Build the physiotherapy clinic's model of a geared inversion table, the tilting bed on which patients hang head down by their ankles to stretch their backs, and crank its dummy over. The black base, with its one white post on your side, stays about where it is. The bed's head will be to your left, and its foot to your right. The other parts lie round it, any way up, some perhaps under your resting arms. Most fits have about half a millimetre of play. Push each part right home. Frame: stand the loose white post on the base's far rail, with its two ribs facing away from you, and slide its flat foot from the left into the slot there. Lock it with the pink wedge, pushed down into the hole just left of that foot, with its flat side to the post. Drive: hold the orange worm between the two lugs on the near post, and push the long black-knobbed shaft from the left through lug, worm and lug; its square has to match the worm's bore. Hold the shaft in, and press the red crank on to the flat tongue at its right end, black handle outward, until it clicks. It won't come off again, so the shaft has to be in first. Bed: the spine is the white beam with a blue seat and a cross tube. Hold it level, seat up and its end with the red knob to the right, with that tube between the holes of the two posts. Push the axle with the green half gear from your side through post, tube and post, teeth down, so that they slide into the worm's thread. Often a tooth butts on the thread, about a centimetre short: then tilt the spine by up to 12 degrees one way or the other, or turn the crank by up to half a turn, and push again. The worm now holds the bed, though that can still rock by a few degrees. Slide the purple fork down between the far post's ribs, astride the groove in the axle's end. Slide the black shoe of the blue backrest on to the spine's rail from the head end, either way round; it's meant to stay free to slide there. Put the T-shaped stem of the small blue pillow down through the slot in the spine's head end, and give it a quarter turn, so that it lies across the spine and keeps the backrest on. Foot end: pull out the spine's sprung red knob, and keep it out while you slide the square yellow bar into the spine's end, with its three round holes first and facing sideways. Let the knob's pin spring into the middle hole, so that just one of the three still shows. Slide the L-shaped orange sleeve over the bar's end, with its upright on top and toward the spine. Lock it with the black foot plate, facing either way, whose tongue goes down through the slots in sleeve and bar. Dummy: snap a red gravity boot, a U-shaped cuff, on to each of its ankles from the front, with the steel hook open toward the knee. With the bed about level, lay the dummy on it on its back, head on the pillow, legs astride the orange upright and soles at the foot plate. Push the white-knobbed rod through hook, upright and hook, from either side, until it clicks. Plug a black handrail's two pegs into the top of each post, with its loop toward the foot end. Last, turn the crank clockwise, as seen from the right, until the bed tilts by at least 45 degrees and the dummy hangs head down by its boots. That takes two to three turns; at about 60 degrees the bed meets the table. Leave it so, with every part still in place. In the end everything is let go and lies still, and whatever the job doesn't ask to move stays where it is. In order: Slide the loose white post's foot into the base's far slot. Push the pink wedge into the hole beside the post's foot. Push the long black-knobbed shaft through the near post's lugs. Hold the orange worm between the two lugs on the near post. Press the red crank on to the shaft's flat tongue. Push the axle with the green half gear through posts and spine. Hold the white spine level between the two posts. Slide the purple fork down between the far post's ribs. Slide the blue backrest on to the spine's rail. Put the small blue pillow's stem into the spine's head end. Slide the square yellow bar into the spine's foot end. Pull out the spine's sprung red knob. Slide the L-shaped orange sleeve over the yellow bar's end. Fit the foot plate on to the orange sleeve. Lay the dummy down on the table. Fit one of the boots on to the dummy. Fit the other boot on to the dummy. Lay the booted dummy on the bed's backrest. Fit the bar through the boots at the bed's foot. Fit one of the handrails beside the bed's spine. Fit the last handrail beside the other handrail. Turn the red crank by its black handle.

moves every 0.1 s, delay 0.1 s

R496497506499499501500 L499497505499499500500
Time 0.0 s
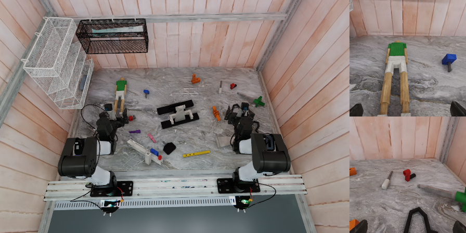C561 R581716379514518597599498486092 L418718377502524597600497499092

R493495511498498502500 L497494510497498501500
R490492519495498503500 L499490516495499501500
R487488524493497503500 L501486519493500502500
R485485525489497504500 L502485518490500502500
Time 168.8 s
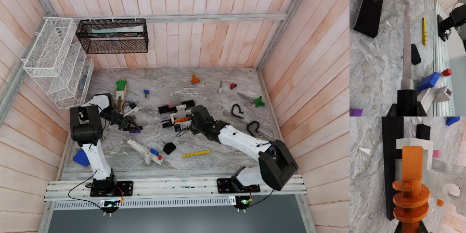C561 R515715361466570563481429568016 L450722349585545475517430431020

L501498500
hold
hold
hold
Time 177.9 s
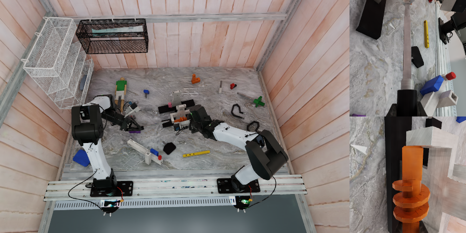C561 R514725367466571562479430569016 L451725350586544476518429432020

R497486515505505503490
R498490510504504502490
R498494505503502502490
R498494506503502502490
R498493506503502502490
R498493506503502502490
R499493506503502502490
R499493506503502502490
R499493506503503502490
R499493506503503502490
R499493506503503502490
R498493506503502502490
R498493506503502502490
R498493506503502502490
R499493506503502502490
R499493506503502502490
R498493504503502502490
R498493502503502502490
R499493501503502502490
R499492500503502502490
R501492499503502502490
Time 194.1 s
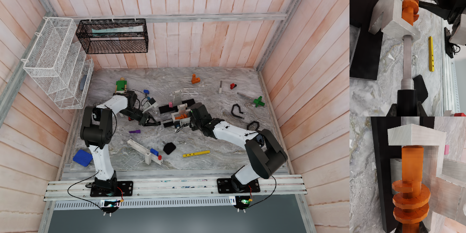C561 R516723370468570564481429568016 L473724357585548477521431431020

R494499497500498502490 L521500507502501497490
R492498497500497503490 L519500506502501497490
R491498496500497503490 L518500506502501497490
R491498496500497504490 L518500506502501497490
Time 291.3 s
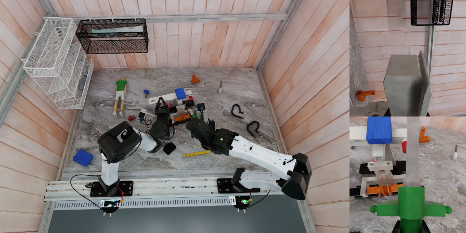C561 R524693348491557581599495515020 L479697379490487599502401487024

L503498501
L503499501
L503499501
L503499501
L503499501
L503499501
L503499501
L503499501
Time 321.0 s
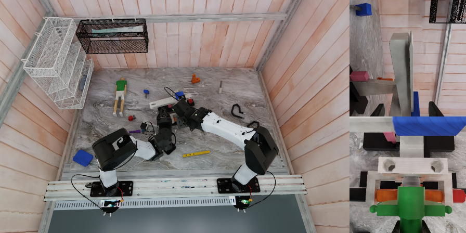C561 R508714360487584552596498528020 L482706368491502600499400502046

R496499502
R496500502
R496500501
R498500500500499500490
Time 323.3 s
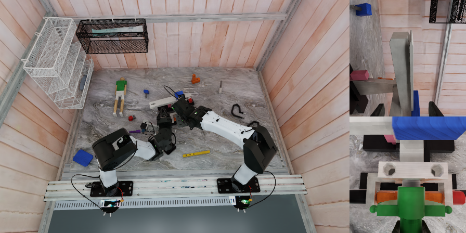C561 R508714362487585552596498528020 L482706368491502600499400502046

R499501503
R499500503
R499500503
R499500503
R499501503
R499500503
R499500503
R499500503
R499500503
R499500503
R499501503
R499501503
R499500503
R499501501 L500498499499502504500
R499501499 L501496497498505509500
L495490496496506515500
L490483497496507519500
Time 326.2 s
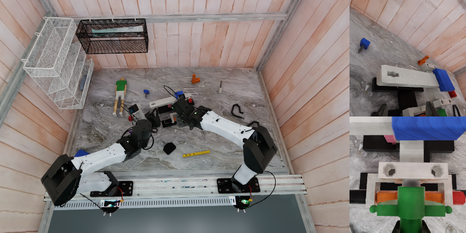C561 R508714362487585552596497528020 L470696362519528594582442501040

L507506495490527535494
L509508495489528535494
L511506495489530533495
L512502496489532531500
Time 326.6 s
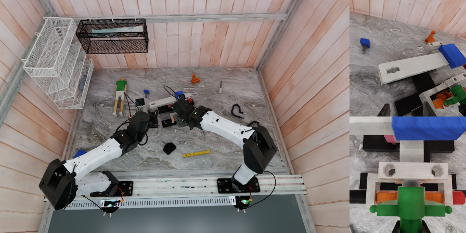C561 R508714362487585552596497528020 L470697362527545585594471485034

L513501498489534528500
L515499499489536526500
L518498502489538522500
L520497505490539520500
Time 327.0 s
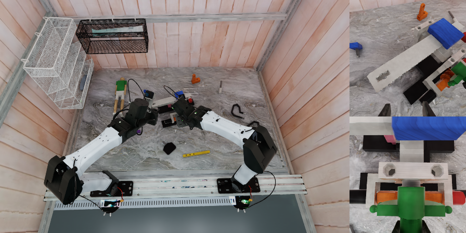C561 R508714362487585552596497528020 L473696364536562570591492459033

L520497509491539515500
L521497512492538512500
L521498516493537508500
L522499519495536505500
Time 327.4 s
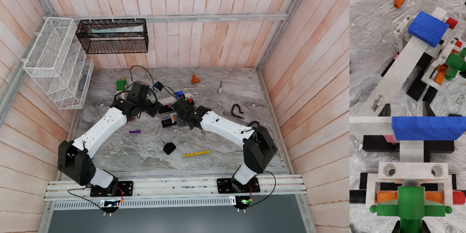C561 R508714362487585552596497528020 L477694371546574550574500432033

L521503522496533502500
L520506523497531499500
L518509523498528497500
L517510523500526496500
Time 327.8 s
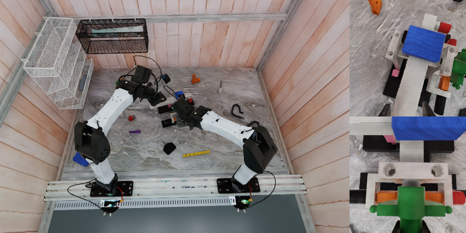C561 R508714362487585552596497528020 L482696382555577532552499414033

L515510520500522495500
L513509518501520495500
L511508514501516495500
L509507511501514495500
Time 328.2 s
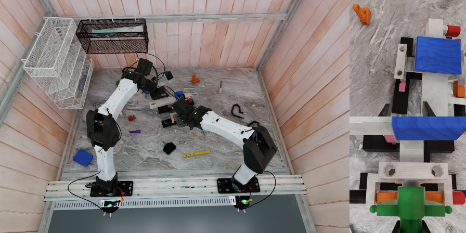C561 R508714362487585552596497528020 L485700391562576521535498406033

L508502506502509497500
L508497504504505498500
L507495501503503498500
L506494501503503498500
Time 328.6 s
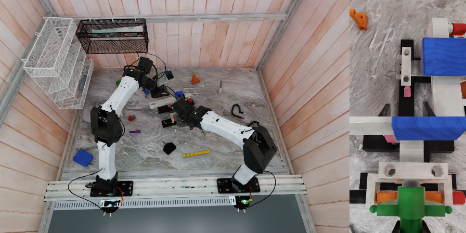C561 R508714362487585552596497528020 L486702393564575518529499404033

L505494501503502498500
L505494501503502498500
L505494501502502498500
L505495501502502498500
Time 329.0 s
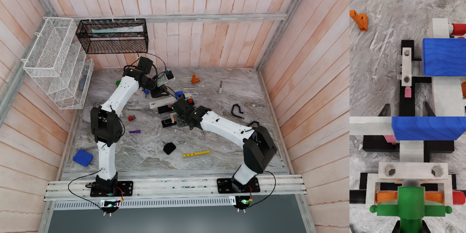C561 R508714362487585552596497528020 L486702394564575519529500404033

L505495500502502498500
L505495500502502498500
L505495500502502498500
L505495500502502498500
L505495500502502498500
L504495500
L503496500
L503496500
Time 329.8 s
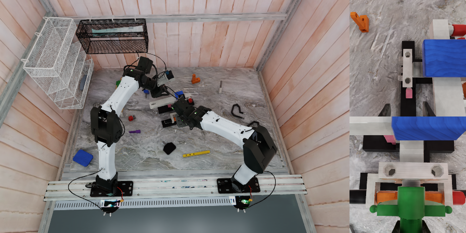C561 R508714362487585552596497528020 L486702394564574519528501404033

L502497500
L502497500
L501497500
L501497500
L501497500
L501497500
L501497500
L501497500
L501497500
L501497500
L501498500
L505505501500500500500
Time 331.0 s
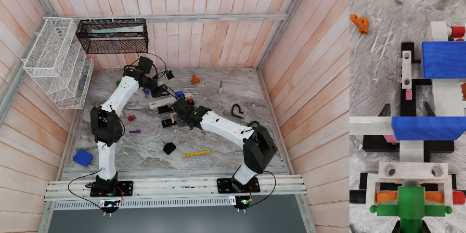C561 R508714362487584552596497528020 L487701394565573519527501404033

L510513501499500501500
L512515502
L513518501
L511521502497499502500
L509523504497498502500
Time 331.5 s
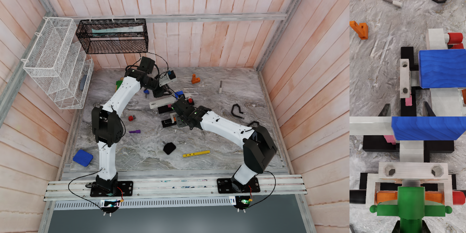C561 R508714362487584552596497528020 L490701394566572519525503403033

L509524504497498502500
L509524504497498502500
L506523503497498503500
L503521502496498503500
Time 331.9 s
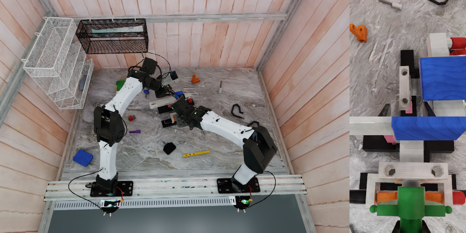C561 R508714362487584552596497528020 L493703395567571520525503403033

L499516502497498503500
L497511503498498502500
L497510503498498502500
L497510503498498502500
L498511502498499502500
L498511502498499502500
L498511502498499502500
L499511502498499502500
L499511502498499502500
L499511502498499502500
L498511502498498502500
L499511502498498502500
L498510502498498502500
L498510502498499502500
L498510502498499502500
L495517504497497503500
L493523506495496504500
L492526506495496505500
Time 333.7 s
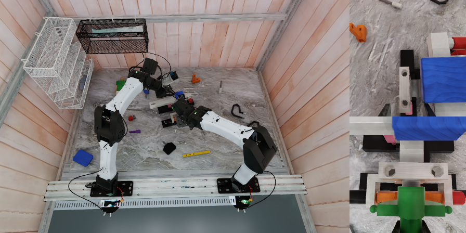C561 R508714362487584552596497528020 L493703395567572519525502403033

L493527506495496505500
L493516504497497503500
L495507502498497502500
L496506501498498502500
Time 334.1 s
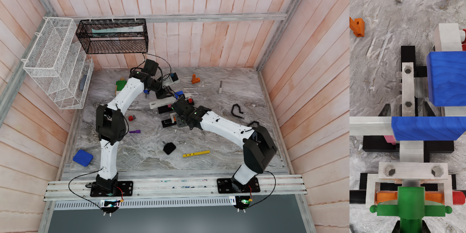C561 R508714362487584552596497528020 L492707396565573519526501403033

L496506501498498502500
L499500499499499501500
L503495497500500500500
L503496497
L501496498
L500496498
L500496498
L500496498
L500496498
L500496498
L500496498
L500496498
L500496498
L500496499
L500496499
L500496499
L499492498
L498487497502499499500
L498490498501500500500
L498495499
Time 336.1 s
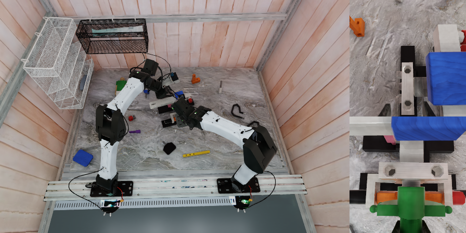C561 R508714362488584552596497528020 L492706396565573519527501404033

L499501500
L500504501
L500504501500500500468
L499504501500500500468
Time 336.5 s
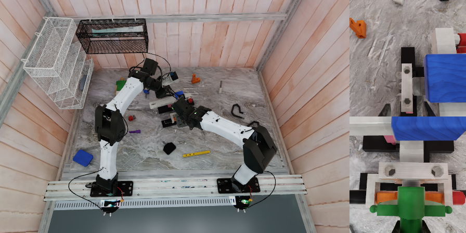C561 R508714362488584552596497528020 L492705395566573519527501404024

L499504501500500500487
L500504501500500500490
L500504501500500500490
L499504501500500500489
L499504501
L500504501
L500504501
L500504501
L499504501
L499504501
L500504501
L500504501
L500504501
L500504501
L500504501
L500504501
L500504501
R502498502502501500490 L502502495497501500490
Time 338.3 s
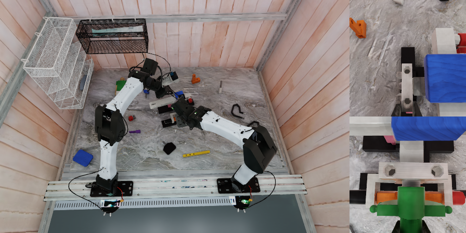C561 R508714362488584552596497528020 L492705395566573519527501404012

R505495504504503499490 L504500490495501499490
R504492509506504500490 L506501486493502499490
R503489513507504501490 L508501481491503498490
R501486517508504502490 L510502477490504498490
R499483522510503503490 L511503472488505498490
R498483522511504504490 L511502473488505498490
R498483522512505504490 L511502473488505498490
R498483522511506504490 L511502474489505498490
R499483523509507503490 L511502474489505498490
R499483523509505503490 L511502474489505498490
R499483523509503503490 L511502474489505498490
R500488517507503502490 L507501482492503498490
R502493511505503500490 L502500491495501499490
R500497508502501500490 L500500497498500499490
R498500506500500501490 L499500503501499500490
R498500506 L499500502
R498500507
R498500507
R498500507
R498500506
R499500507
R498500507
R498500507
R498500506
R498500507
R498500507
R499500507
R499500507
R500497505502501500490 L503500494497501499490
R502494503505503500490 L506500488494502499490
R501491508507504501490 L509501482492503498490
R501488514508505502490 L511502477490504498490
R500484519510505504490 L513502472488505497490
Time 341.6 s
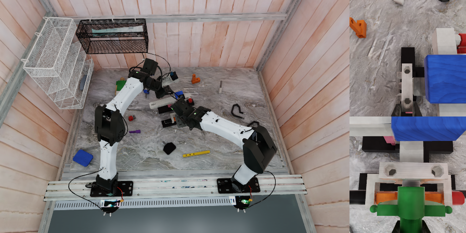C561 R508714362488584553596496528020 L492705395566573519528501404012

R497480522511505505490 L515502467487507497490
R497481523510506508490 L515502468487507497490
R497481523510506511490 L515502468487507497490
R497481523510506512490 L514502468487507497490
R497480523511506512490 L514502468487507497490
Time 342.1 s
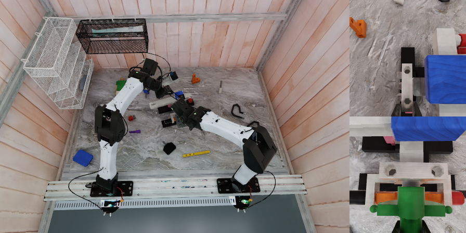C561 R508714362488584553596496528020 L492705395566573519528500404012

R496480522512505508490 L514502468487507497490
R495480521514505504490 L514502468487507497490
R495480521514505500490 L514502468487507497490
R496480522514505498490 L514502468487507497490
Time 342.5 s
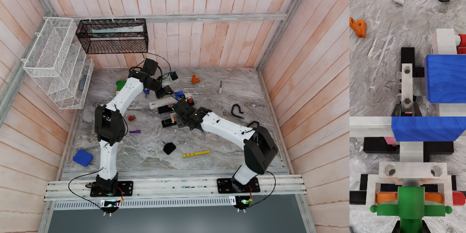C561 R508714362487583554596497528020 L492705395566573519528500404012

R496480523511505498490 L513502470487506497490
R497481523508505499490 L512502470488506497490
R497481523507505503490 L512502471488506497490
R498482523507504508490 L512503471488506497490
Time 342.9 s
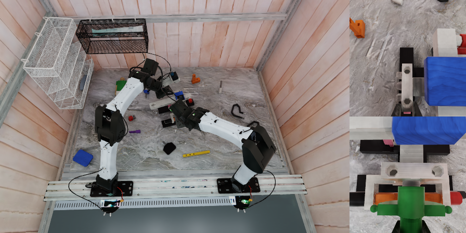C561 R508713362491583555596493526020 L492705395566573519528500404012

R499487515505503506490 L507501481491504498490
R501493508502501504490 L502500492495501498490
R500497506500500504490 L500500497498501499490
R499500505497499504490 L498500503501500500490
R499500505497499504490 L498500503
R499500505498499504490 L499500502
R499500505498499504490 L498500502
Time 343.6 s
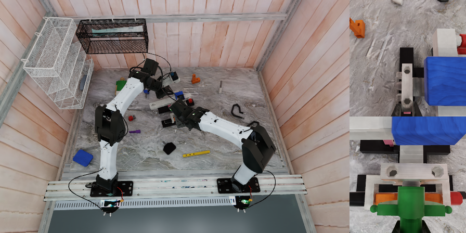C561 R508713362490583555596494526020 L492705395566573519528500404012

R500500502498499502490 L498500502
L498500501
L498500502
L498500502
L498500502
L498500502
L498500502
L499500502
L499500502
L499500502
R501499501499500500490 L499500502501500500518
R502499501501501499490 L498500502501500500517
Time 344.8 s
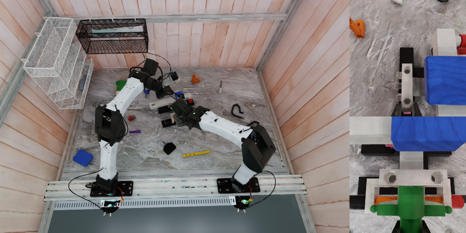C561 R507714363489583555596495526020 L493705395566573519528500404013

R502499501 L495496501500500500515
R502499501 L488491504
R502500501501501499523 L483486502
R502500501501501499523 L479480501
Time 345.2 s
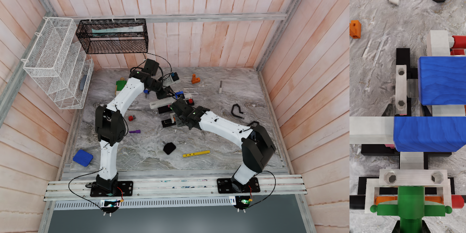C561 R507713363489583555596495526021 L493705393566573517526498404027

R503495498500500499520 L476476501503498500500
R506494489498500497500 L475472501503498501500
R507487485498500497500 L476473501504498501500
R508481481498500497500 L478475502504498501500
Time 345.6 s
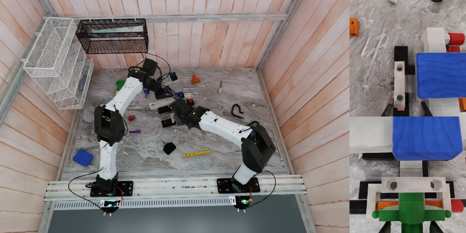C561 R507713364489581557596495526041 L491703392567573514526495404028

R510476479498501497500 L481479505506498501500
R511473476498501497500 L483485510507497501500
R511480476495500498500 L483487516509496502500
R512492475492499497500 L483488518509496502500
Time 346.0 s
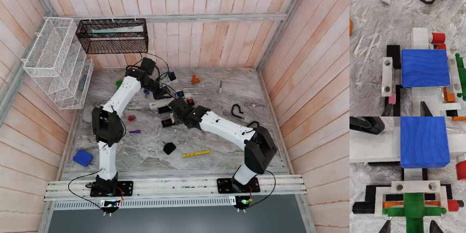C561 R505706364487578561597496525041 L491701388568573510524491403028

R514501476490498495500 L483488518509496503500
R513504476490498495500 L483488518510496503500
R513504477490498495500 L483488519510496503500
R512504477491498495500 L483488520511496502500
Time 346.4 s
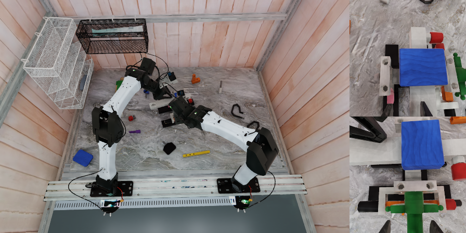C561 R506705364487578562597497524041 L490701388568573509524490404028

R512504477491498495500 L483488520511496502500
R512504477491498495500 L484488520511496502500
R513503477491498495500 L483488521511496502500
R512503477491498495500 L483488521511496502500
R512504478491498495500 L483488521511496503500
R511505480491498495500 L483488521511495503500
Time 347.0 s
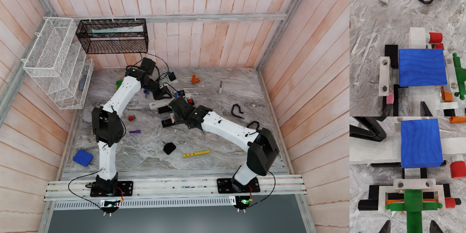C561 R506704363487578561597497524041 L491701387568573509524489403028

R511505480491498495500 L483488521511495503500
R511505480491498495500 L483488521511495503500
R511504481492498495500 L483488521511495503500
R511504481492498495500 L483488521511495503500
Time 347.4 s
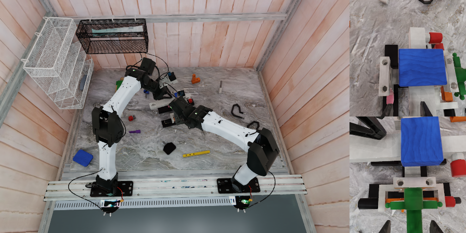C561 R506705363487578561597497524042 L491700387568573509524490403028

R511504481492498495500 L485489519510496503500
R511504481492498495500 L487491516508497502500
R511504481492498495500 L491495512506497502500
R511504481492498495500 L494498508504498501500
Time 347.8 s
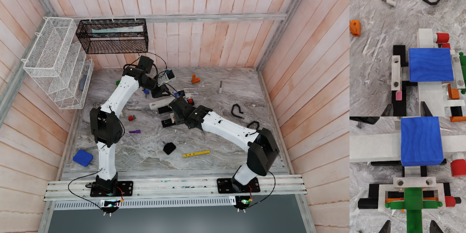C561 R506705363487579560597497524042 L488698390567573515526496403028

R510504483493498495500 L496498507503499501500
R509504486494499496500 L496500506
R509505490495500496500 L496501505
R508506492495500496500 L496501505
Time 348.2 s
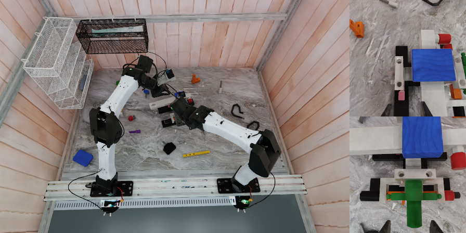C561 R507704360486580558597498526042 L488697391567572516526497403028

R508506492496500496500 L496501505
R508506493496500496500 L496501505
R508506493496500496500 L496501505
R508506493496500496500 L496501505
R508506493496500496500 L496501505
R508506493496500495500 L496502504
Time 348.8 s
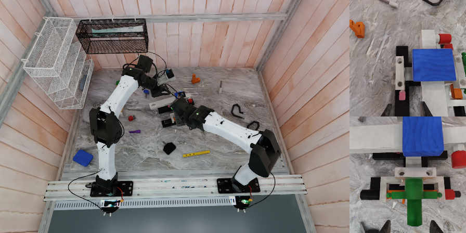C561 R507704360486581558597498526042 L488697391567572517526498403028

R508506493496500495500 L498503503
R507505494497500496500 L499503501
R505504495497500497500 L500503501
R505504496498500497500 L501503501
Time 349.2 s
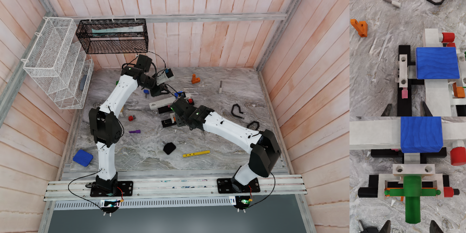C561 R507704359487582557596497526042 L487697392566573518527499404028

R505504496498500497500 L501503501
R505504496498500497500 L501503500
R505504496498500497500 L501504500
R505504496498500497500 L501504500
R504503497498500498500 L501504500
R503503497 L501504500
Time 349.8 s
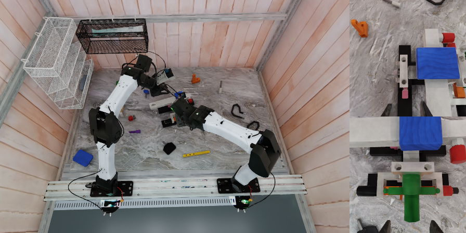C561 R508705359488582556596496526042 L487697392566573518527499404028

R502502498 L501504500
R501501499 L501503500
R501501499 L501503500
L491504496500499502500
L482504492500499504500
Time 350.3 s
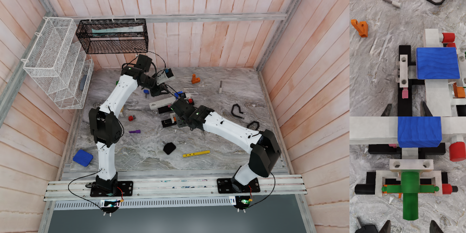C561 R508705358489583555596496526042 L487697392566573518527500404028

L470500483500500504500
L462491476501502502500
L452491465502503502500
L446495458502505503500
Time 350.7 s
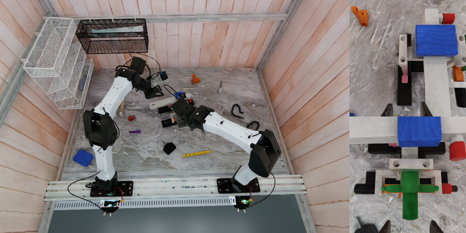C561 R509705358489583555596495526042 L477697388563575519528501404028

L446509453500507503500
L449519453499508503500
L454532456499509503500
L458539460500510503500
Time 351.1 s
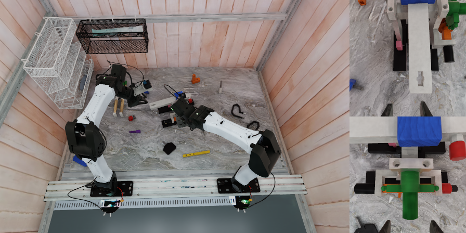C561 R509705358489583555596495526042 L460698378560577521527505404028

L461545462500510505500
L462550464499510506500
L467553466497510507500
L470556468496510507500
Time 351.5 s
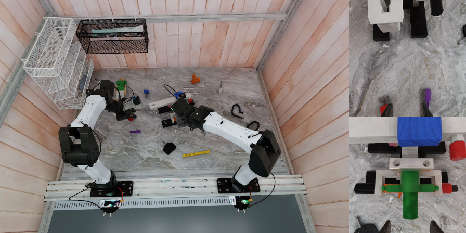C561 R509705358489583555596496526042 L443715365556582514521502402028

L476551471496510507500
L479547473495509507500
L484540477495508506500
L487535478494506505500
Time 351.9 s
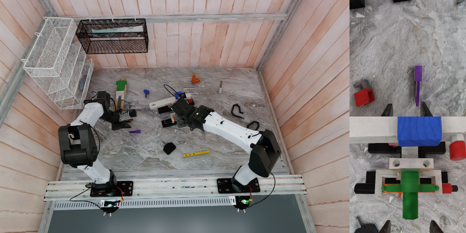C561 R509705358489583555596496526042 L435728357550586509513502401028

L494520486497505502500
L500507494499504500500
L503502496499503499500
L504502494498501498500
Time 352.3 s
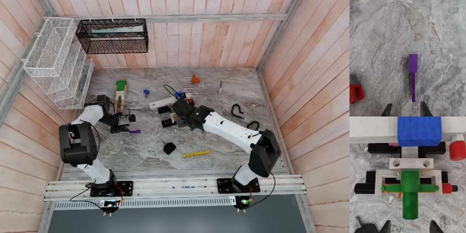C561 R509705358489583555596496526042 L433733356548588507508504400028

L504502493497501498500
L504502493496501498500
L504502492496501498500
L504502492496500498500
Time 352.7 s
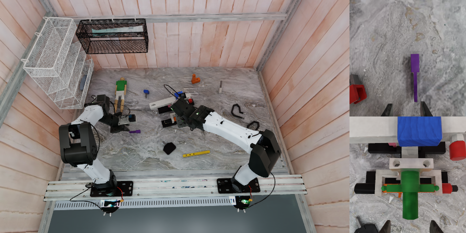C561 R509705358489583555596496526042 L433733356548588508508505400028

L504502492496500498500
L504502492496500498500
L504502492496500498500
L504502492496500498500
L504502491495500498500
L504502492496500498500
L503502492496500498500
L503502492496500498500
L503502492496500498500
L506507487493500498500
L509511482489500497500
L510512480488499497500
L510513478487499497500
L511515485491499497500
